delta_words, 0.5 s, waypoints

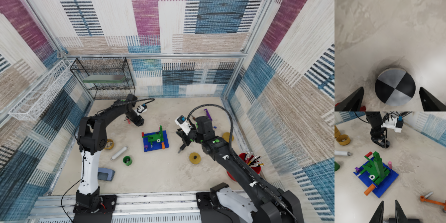R 55 610 345, -65 55 52, 63 1 77, 15. L -218 765 524, 18 96 20, 74 1 -67, 81. Camera 794, -1 78 62, 100 1 0

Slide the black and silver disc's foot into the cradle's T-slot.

R right 0 tipaway 0 open 1 L right 2 down 4 near 2 tipaway 0 open 1
